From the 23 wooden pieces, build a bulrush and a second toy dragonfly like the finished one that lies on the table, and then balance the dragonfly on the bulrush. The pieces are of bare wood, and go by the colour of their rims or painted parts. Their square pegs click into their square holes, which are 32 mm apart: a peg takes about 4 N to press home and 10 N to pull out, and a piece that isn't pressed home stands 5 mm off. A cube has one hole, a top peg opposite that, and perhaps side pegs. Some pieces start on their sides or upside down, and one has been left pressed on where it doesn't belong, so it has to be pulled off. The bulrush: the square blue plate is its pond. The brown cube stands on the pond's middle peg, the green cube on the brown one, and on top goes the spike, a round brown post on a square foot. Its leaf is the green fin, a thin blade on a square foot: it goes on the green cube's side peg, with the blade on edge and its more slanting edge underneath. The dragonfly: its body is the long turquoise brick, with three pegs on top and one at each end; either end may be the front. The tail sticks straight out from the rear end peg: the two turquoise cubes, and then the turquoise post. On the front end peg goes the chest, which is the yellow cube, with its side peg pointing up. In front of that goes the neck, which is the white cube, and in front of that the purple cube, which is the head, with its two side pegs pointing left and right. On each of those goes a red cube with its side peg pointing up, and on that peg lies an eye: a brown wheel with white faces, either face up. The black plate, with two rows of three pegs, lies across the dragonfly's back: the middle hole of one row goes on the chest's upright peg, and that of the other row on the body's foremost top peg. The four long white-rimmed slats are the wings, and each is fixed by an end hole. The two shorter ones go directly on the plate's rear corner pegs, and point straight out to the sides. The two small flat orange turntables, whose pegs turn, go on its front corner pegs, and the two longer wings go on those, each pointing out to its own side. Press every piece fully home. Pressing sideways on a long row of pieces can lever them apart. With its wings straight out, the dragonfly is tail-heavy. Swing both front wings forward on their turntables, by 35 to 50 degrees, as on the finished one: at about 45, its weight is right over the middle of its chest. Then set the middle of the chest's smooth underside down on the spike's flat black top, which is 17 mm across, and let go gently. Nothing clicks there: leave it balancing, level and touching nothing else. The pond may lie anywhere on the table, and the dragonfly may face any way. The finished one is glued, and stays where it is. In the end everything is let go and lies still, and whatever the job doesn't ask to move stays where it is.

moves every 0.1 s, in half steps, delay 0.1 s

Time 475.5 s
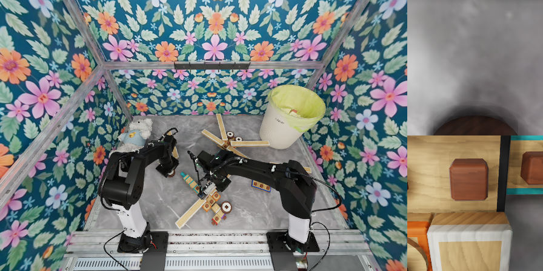C552 R517686316502600501430500571031 L454698339499600501558500581051

R498502501500500500505
R495502498
R494500496
R494500496
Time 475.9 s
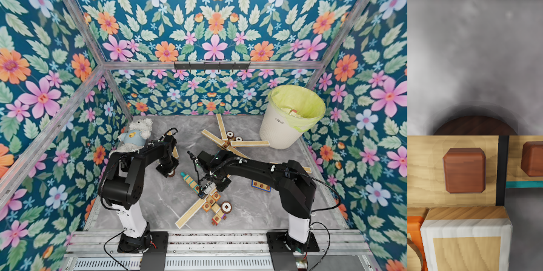C552 R517686317503600503430500572037 L454698339499600501558500581051

R494498496
R494498496
R494498496
R495498498
hold
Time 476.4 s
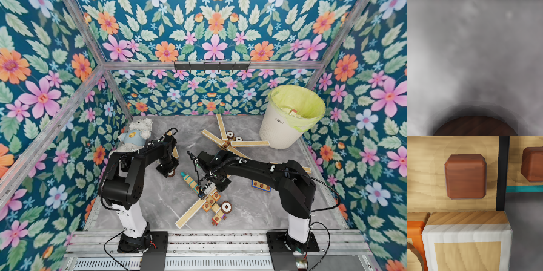C552 R517686316502600502430500571037 L454698339499600501558500581051

hold
hold
hold
hold
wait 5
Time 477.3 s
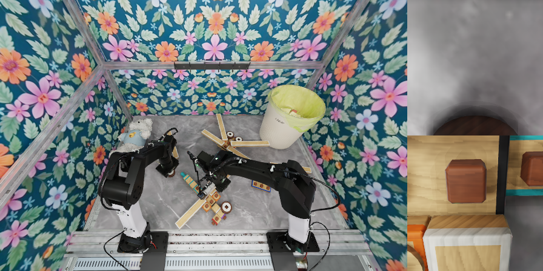C552 R517686316502600502430500571037 L454698339499600501558500581051

hold
hold
hold
R506500498499500498522 L501500496498500501490
R509500495496500495522 L499500490496500501490
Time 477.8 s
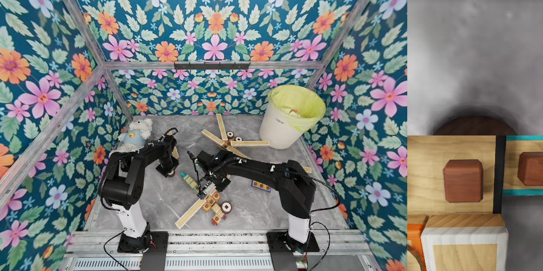C552 R516686316502600502430500571041 L454698339499600501558500581051

R516478490495500493512 L496478482492506501490
R521454486495500491500 L495456474488510502490
R536422494497506492500 L507416472492534501490
R552398503502510493500 L520388472497554499490
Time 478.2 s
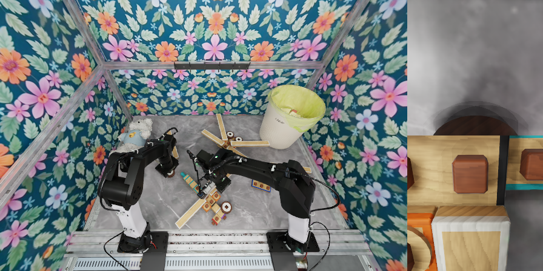C552 R517683316504600500430502571057 L454695338498600498561502579051

R600394518504524492500 L553392445499586498490
R638392532507536491500 L584410418498610501490
R660404563511548488500 L600446387492630503490
R657422579509552484500 L599470378489638506490
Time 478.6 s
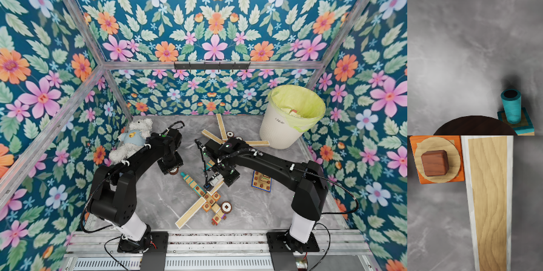C552 R528669320505600502438502578057 L465677332500600504588498547051

R652446583507554483500 L589486380489640506490
R649456586509554482500 L583492386490640508490
R657474574506554481500 L583492391492640507490
R664486563504554482500 L582488395493640505490
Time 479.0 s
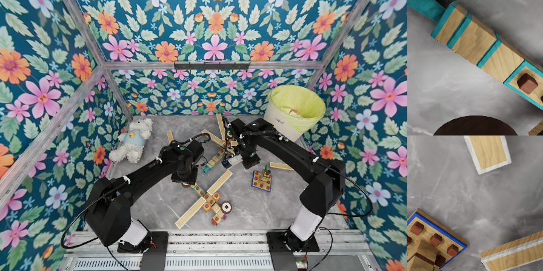C552 R548660334509599504459500591057 L481673316501600502599500484051

R667502554504554482500 L589484397495638504490
R670512549507554483500 L597478402498636501490
R659542536505552483500 L614484403501628497490
R650572524505550485500 L622498400502622499490
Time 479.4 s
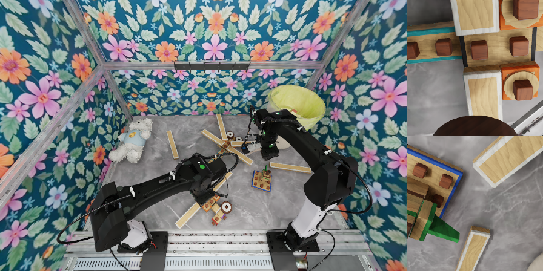C552 R577659346518598503491499600057 L500669297501600500555500417051

R620594522500540487500 L601536420500596500490
R593598535500532489500 L579566441502574499490
R561584534503520490500 L537580472501544502490
R542572517502514493500 L513582489499526504490
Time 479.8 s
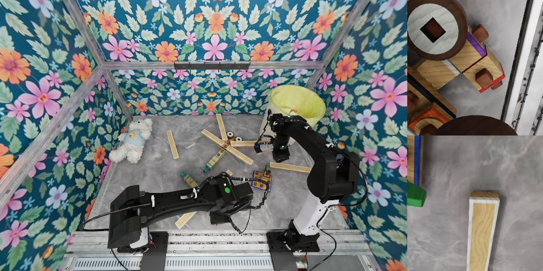C552 R596672349522597496511501599057 L516672283502600500507500400051

R528548501500508494500 L501566497499512504490
R522532497501508496500 L500552500499506504490
R520520495501506496500 L501534502
R518516490498506494500 L501526502
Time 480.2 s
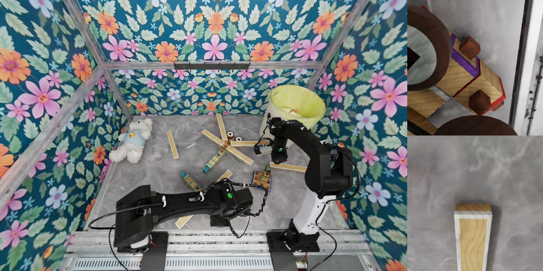C552 R598679351523597496513501599057 L516680282500600500500500400051

R516510490498506494500 L498522501
R516510490498506494500 L496522499
R515510488498506494500 L494522500
R515510488498506494500 L496520499
